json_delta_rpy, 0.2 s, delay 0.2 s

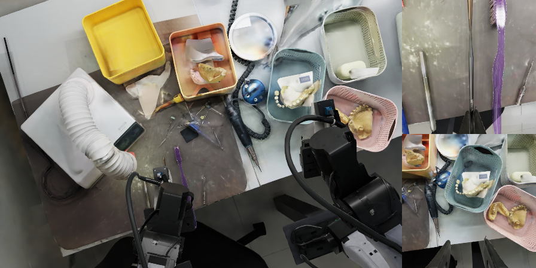R 235 -210 201, 49 -7 -87, -14 -99 0, 36. L 190 116 41, 20 -11 -97, -17 -98 7, 3. Camera 270 16 1163, 5 -2 -100, -34 -94 0

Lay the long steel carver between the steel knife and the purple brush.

{"right": {"grip": 0.40}, "left": {"position": {"x": -0.1, "y": 1.7, "z": -6.9}, "rotation": {"roll": 1.8, "pitch": 2.7, "yaw": 0.6}, "grip": 0.00}}
